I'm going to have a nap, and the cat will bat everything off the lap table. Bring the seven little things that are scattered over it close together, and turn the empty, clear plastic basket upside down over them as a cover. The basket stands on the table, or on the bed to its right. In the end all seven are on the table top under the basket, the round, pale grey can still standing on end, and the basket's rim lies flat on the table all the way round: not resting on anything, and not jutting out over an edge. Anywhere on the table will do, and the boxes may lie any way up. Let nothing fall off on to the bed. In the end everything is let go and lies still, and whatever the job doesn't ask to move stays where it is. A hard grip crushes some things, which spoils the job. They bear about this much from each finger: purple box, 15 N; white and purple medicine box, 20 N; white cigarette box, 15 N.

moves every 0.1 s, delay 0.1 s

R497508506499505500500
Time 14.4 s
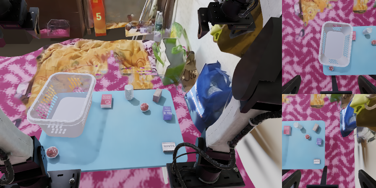C542 R561565385497589545600500507094 L424565375497589546600500506094

R494516512497511500500
R482533519495513501500
R472545526495513502500
R464557528494513502500
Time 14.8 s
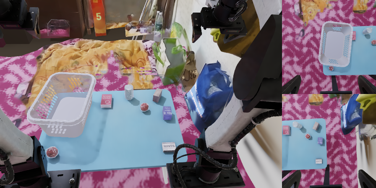C542 R555574388498592538600501502094 L424565375497589546600500506094

R461561530494513502500
R459562530495512502467
R459563529495512503467
R458564527495512503482
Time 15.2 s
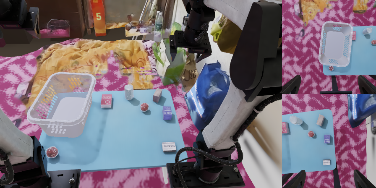C542 R541596394499597526600503496062 L424565375497589546600500506094

R457565526494511503500
R457567524493510503500
R458568522493510502500
R460569519492509502500
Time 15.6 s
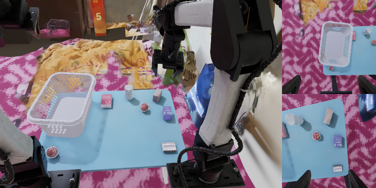C542 R527618400499599515599503489061 L424565375497589546600500506094

R460569516491509502500
R466562514491507502500
R469552514493507503500
R478538511495505502500
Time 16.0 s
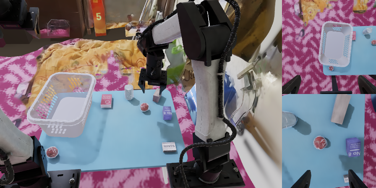C542 R518643403502600502599498483061 L424565375497589546600500506094

R485530505495503501500
R490517501496502501500
R493509500
R493502500
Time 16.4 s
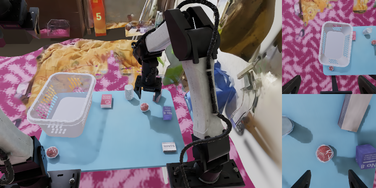C542 R517649404502600500598498482061 L424565375497589546600500506094

R493501500
R494501499
R494502498
R495502498
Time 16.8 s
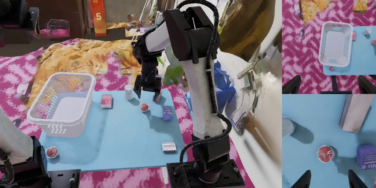C542 R516649405501600500598499481061 L424565375497589546600500506094

R497502497
R499502497
R501500497
R501500497
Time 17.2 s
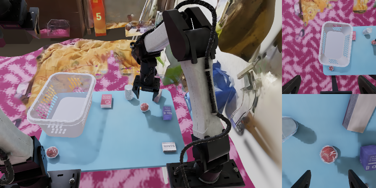C542 R515649405500600500598500480061 L424565375497589546600500506094

R501500497
R502500497
R502500497
R502500497
R502500498
R501500498
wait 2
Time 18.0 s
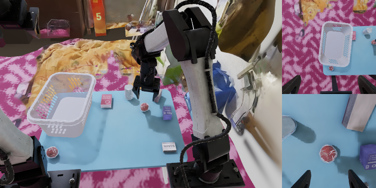C542 R515649404501600499598499480061 L424565375497589546600500506094

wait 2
R497509502502500500500
R493519505504500501500
R493527504504500501500
R494533502503500501500
R497530501
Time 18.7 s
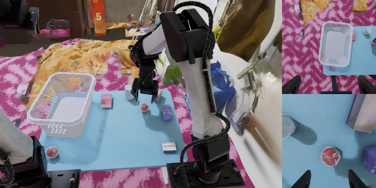C542 R513656403501600498598499481061 L424565375497589546600500506094

R498526503503501501500
R499520504503501502500
R498517504503501502500
R500515502502500501495
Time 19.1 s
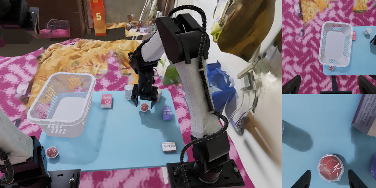C542 R513661403501600498598499481061 L424565375497589546600500506094

R501514500501500500495
R501511500501500500495
R501509500501500500495
R500506501502500501495
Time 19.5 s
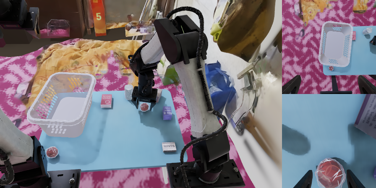C542 R514663403502600497598498481054 L424565375497589546600500506094

R500506502502501501495
R500506502502501501495
R500506502502500501495
R501505501502500500495
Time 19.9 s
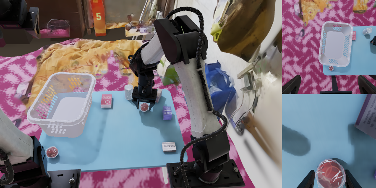C542 R514663403501600498598499481047 L424565375497589546600500506094

R500503501501500500495
R500501501501500500495
R500500501500500500495
R500500501500500500495
